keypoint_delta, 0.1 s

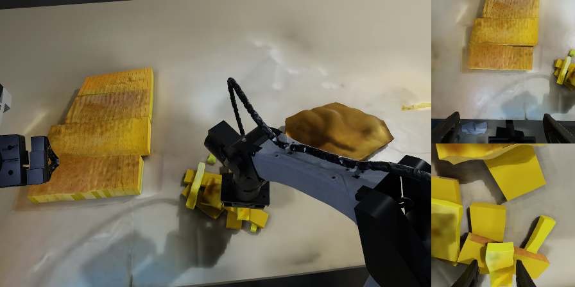R 61 666 258, -1 100 1, 100 1 -8, 42. L -295 407 220, -4 89 45, 99 -1 11, 93. Camera 707, 0 84 54, 100 0 0

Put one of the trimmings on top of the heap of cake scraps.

R501500498507501498498500498
